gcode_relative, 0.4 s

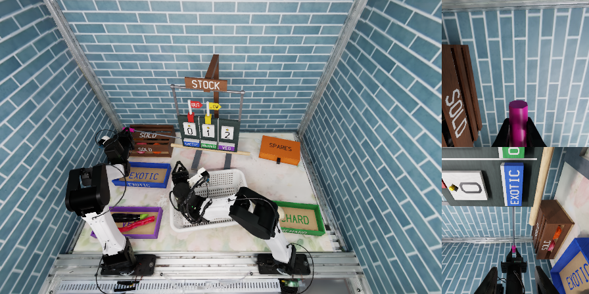R 339 120 209, 97 24 -1, -1 -1 -100, 40. L 552 410 217, 99 12 1, -1 -1 100, 18. Camera -126 -51 893, 64 -1 -76, -1 -100 1

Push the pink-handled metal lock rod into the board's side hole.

T1 G91 G1 X0.0 Y0.0 Z0.0 A0.0 B0.0 C0.0 S39.7
T2 G91 G1 X-0.1 Y-3.7 Z-0.3 A-0.2 B0.1 C-0.8 S0.0
